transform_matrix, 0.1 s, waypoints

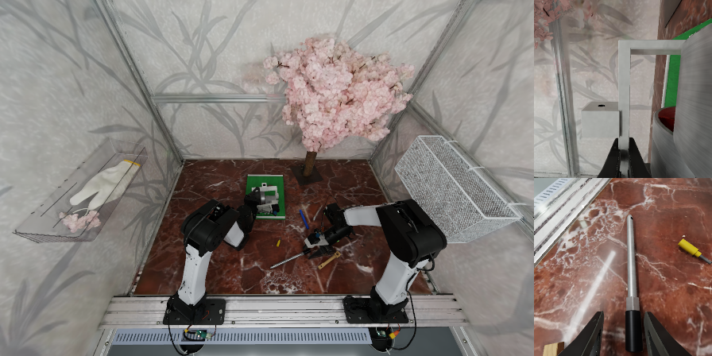R 195 -108 26, -33 73 -59, 93 37 -5, 36. L 442 101 115, 97 -24 1, 1 -1 -100, 8. Camera -54 58 797, 64 0 -77, -1 -100 0
right matrix: -0.184 0.926 -0.329 0.195 0.566 0.374 0.735 -0.108 0.803 -0.051 -0.593 0.026; gripper: 0.036
left matrix: -0.238 0.006 0.971 0.442 -0.971 -0.005 -0.238 0.101 0.003 -1.000 0.007 0.115; gripper: 0.008

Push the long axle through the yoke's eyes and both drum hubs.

right matrix: -0.224 0.928 -0.297 0.205 0.561 0.372 0.740 -0.108 0.797 0.000 -0.604 0.012; gripper: 0.035
left matrix: -0.236 0.006 0.972 0.442 -0.972 -0.003 -0.236 0.101 0.001 -1.000 0.007 0.115; gripper: 0.000
